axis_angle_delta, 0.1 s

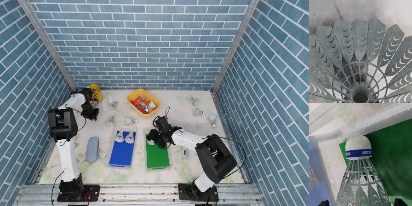R 274 -64 48, 23 49 -84, -23 -81 -54, 69. L 446 347 21, 0 0 -100, -10 -99 0, 19. Camera -121 -67 881, 64 -1 -77, 0 -100 1

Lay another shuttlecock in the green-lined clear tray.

right position: 0.0 -0.1 6.1; rotation: 0.29 -0.90 0.33 1.3; gripper: 8.5
left position: 0.0 0.1 0.9; rotation: 0.09 -1.00 0.00 0.1; gripper: 1.7
